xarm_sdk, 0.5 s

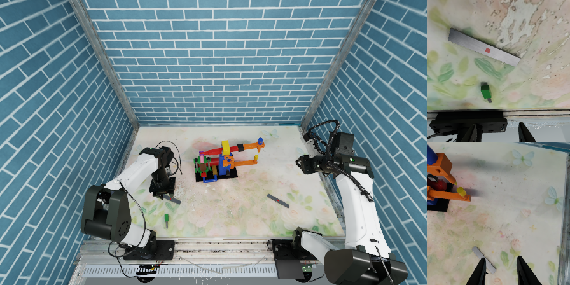R 275 -322 259, 60 14 -79, 23 -97 0, 30. L 192 245 111, -22 -6 -97, 10 -99 4, 41. Camera -123 35 861, 64 0 -77, 0 -100 -1
right.set_servo_cartesian([275.0, -322.2, 259.0, 180.0, -37.9, 13.4])
right.set_gripper_position(272)
left.set_servo_cartesian([192.1, 245.4, 111.4, 177.7, 12.8, 5.0])
left.set_gripper_position(372)

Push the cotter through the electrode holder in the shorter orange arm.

right.set_servo_cartesian([274.9, -322.0, 259.1, 179.9, -37.9, 13.5])
left.set_servo_cartesian([168.6, 260.9, 87.0, 179.5, 20.0, 9.1])
left.set_gripper_position(364)
